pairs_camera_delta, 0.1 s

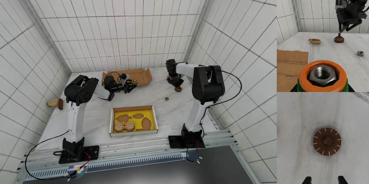R 296 -54 836, 40 34 85, 63 57 -52, 33. L -32 -63 807, 94 -24 25, 34 75 -57, 48. Camera 675, 0 -66 -75

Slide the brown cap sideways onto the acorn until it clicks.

R: position x=+16 y=-7 z=+0 rotation rx=+2.4 ry=+3.9 rz=+0.0 grip=-1 | L: position x=+0 y=+5 z=+3 rotation rx=-0.6 ry=+0.2 rz=+0.5 grip=-11
